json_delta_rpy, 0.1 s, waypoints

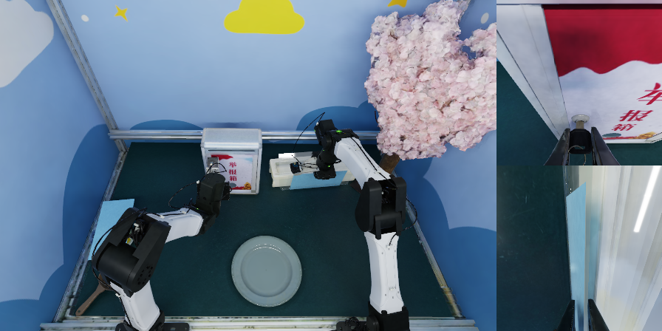R 508 -219 92, 23 2 -97, 97 9 24, 13. L 457 150 138, 92 -1 -38, -1 -100 -1, 20. Camera -125 56 895, 64 -2 -76, -1 -100 1

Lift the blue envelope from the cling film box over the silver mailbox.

{"right": {"position": {"x": -8.7, "y": -0.2, "z": -1.5}, "rotation": {"roll": 0.0, "pitch": -0.2, "yaw": 0.0}, "grip": 0.15}, "left": {"position": {"x": 0.9, "y": 0.0, "z": 0.0}, "rotation": {"roll": -0.5, "pitch": -0.5, "yaw": 0.2}, "grip": 0.00}}
